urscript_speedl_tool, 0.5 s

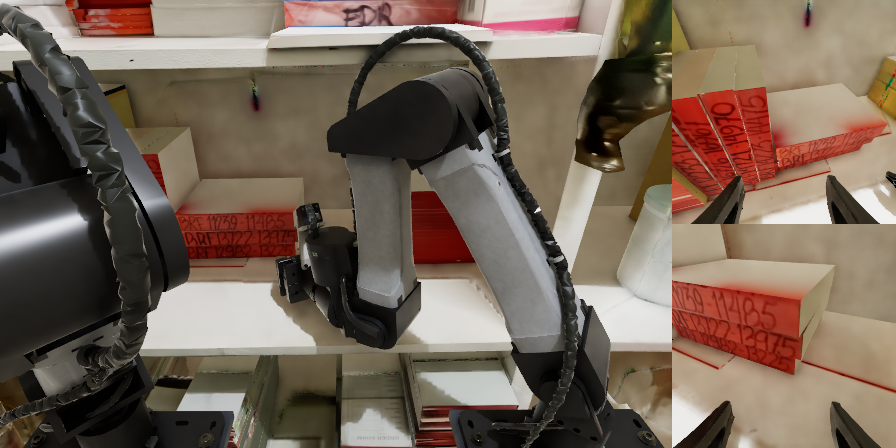R -64 376 557, -40 18 90, 91 0 41, 69. L -300 231 516, 22 25 94, 97 0 -23, 59. Camera 424, 0 49 87, 100 1 0

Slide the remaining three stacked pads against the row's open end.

halt
